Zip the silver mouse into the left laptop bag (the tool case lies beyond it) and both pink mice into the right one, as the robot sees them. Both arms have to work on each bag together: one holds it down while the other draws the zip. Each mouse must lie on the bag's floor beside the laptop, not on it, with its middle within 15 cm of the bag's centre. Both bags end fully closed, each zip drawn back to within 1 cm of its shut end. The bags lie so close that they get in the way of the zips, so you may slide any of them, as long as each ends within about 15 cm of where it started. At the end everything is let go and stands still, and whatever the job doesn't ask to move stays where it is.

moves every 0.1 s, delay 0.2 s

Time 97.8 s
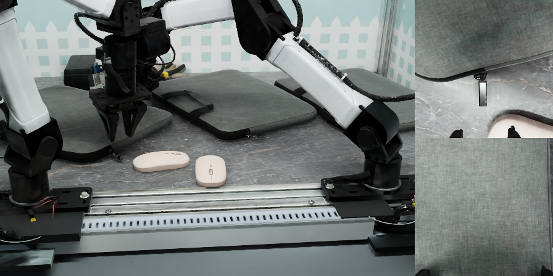C525 R449621559461587529558499582078 L455617502493599509583500556034

R524553482490500485500 L495494499
R524552483490500485500 L495494499
R524553482490500485500 L495494499
R525553483490500485500 L495494500
R525553483490500485500 L497495501
R525553483490500485500 L498496502
R524552483490500485500 L498498503
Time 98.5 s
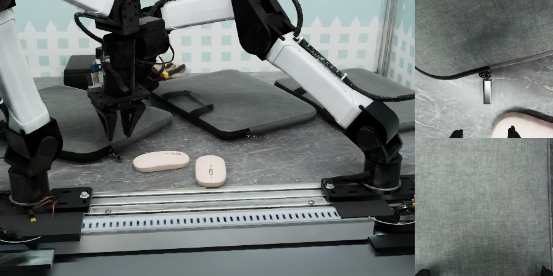C525 R449621559461587529558499582078 L454616501493599508583501556034

R524552482490500485500 L498498503
R524552483490500485500 L499498503
R524552482490500485500 L499498503
R524552482490500485500 L499498503
R524553482490500485500 L499498503
R525553482490500485500 L499498503
R524553482490500485500 L498499503
R525553482490500485500 L498499503
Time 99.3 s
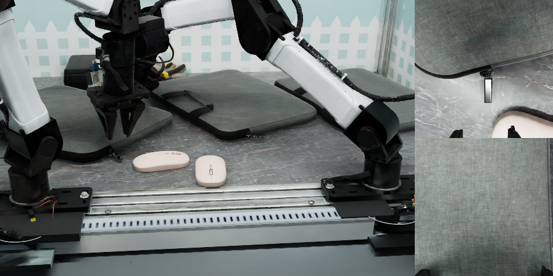C525 R449621559461587529558499582078 L454616501493599508582501557034

R524553483490500485500 L499500502
R524553482490500485500
R512523491495500493500 L490492501503500500500
R500494500500500500500 L480483500505500500500
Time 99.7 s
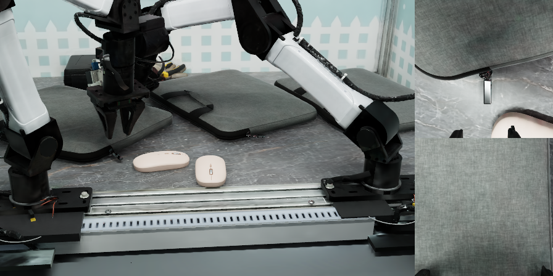C525 R449621559461587529558499582078 L454616502492599509582501557034

R500484500500500501500 L460479510512502500511
R501475499501500501500 L442481519518504502511
R500467500502500502500 L430491528521506508506
R500462500502500503500 L431497533522509514500
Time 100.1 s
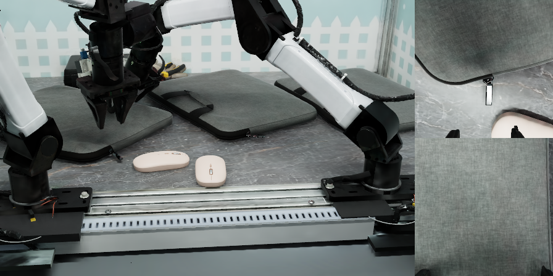C525 R449619559461587529558499582078 L445608505496598521580490560044

R506460493502499503500 L437501541521511519500
R512461487501498502500 L440502548521511523500
R524462471501491501500 L445502551518509524500
R530457460501485502500 L448502553517508525500
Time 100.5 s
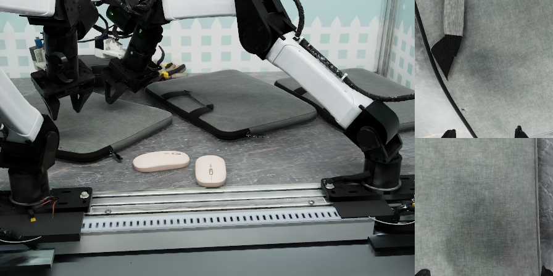C525 R450614558461587529558499582078 L425608511486592537580489559044

R536457448502477504500 L460503549513507520500
R535456443503471508500 L469505544511506515500
R536464438503466509500 L482500533509506509500
R537472435502463509500 L490497523508505506500
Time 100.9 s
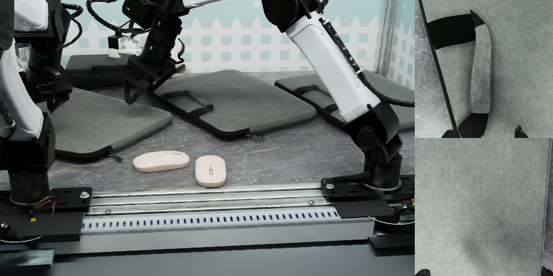C525 R463609545462590522547498588078 L410611522470584546583499555044

R536480432502462510500 L496496515506504504500
R537486429502461511500 L498498510505503502500
R536496427501462512500 L498500508504502502500
R534502428501463513500 L498501507503501502500
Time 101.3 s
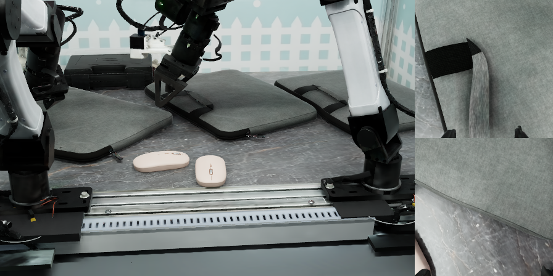C525 R478605526455589507517500599078 L407611528468580550585501553044

R521511444501472512500 L498501506503501501500
R509517459501480510500 L498501506503501501500
R498509478501488509500 L498501506503501501500
R494500489501493508500 L498502506503501501500
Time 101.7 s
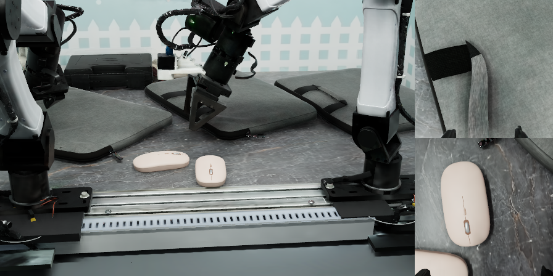C525 R491610506451586491486502599078 L407610528468580551585501552044

R494492495501496507500 L498501506503501501500
R496491496500497506500 L498501506503501501500
R499493494499497504500 L498502505502501501500
R500494493499497504500 L498502505
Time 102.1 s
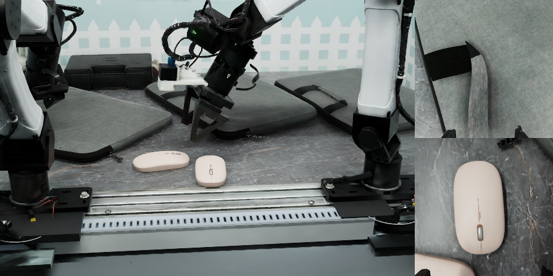C525 R490613503448585490480499598078 L407610528468580551585501553044

R500494493499498503500 L498502505502501501500
R501494493499498503500 L498502505502501501500
R501495493498498503500 L498502505502501501500
R502494494498498503500 L499502505
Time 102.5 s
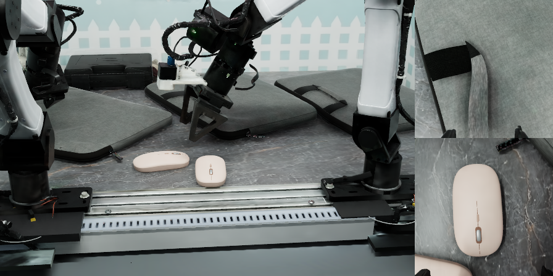C525 R489613503447584490479499598078 L407610528468580551585501552044

R502494494498498503500 L499501504
R502495494498498503500 L500500503
R502495494498498503500 L500499502
R502495494498498503500
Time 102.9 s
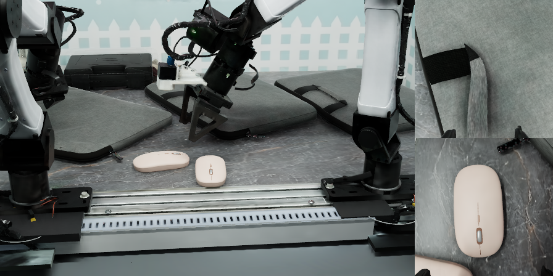C525 R489613503447584490479499598078 L407611529467579552585501552044

R502495494499498503500
R502495494499498502500
R502494495
R501493496
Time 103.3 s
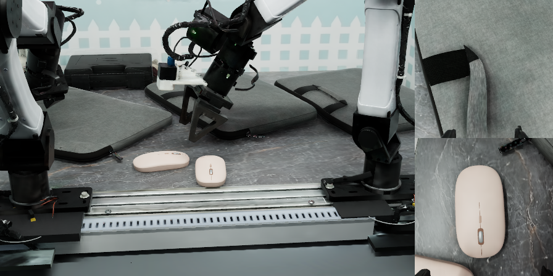C525 R489613503447584489478499598078 L407611529467579552585501552044

R501494496
R501493496
R501493496
R501493496
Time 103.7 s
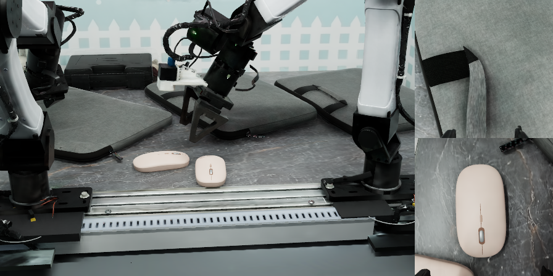C525 R489613503447584489478499598078 L407611529467578553586501552044

R501493496
R501493496
R501494496
R502497497
R502501497
R502502498
R502502498
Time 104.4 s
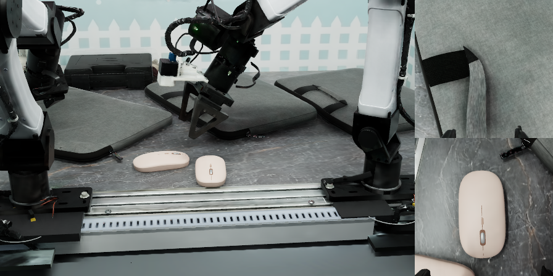C525 R489611502445583489477498597078 L407611529467578553586501552044

R494513496
R486523494499498499500
R478533492
R475541493498498499500
R477537496
R479530499
